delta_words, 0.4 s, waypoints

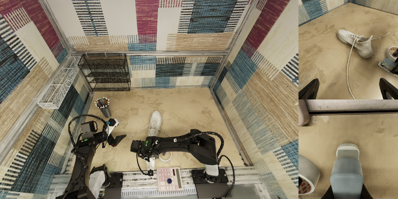R 1 850 246, 2 98 17, -100 3 -1, 27. L -182 705 344, 72 43 55, 61 -1 -79, 92. Camera 879, -1 77 64, 100 1 0

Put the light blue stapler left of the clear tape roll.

R left 3 down 1 ccw 1 tipleft 1 close 7 L right 0 open 1
